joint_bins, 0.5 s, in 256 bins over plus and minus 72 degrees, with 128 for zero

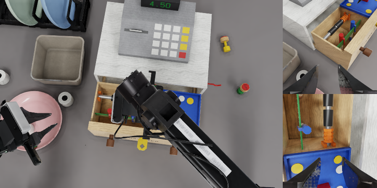R joints 45 113 115 -74 10 -44, 346 -15 179, 32 5 -95, 95 -6 32, 30. L joints 11 61 59 -54 46 55, 270 233 220, 50 -61 -61, -81 -59 -7, 26. Camera 160 5 907, 28 0 -96, 6 -100 2

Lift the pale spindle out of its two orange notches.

130 139 138 125 130 131 92 131 126 126 129 130 121 78
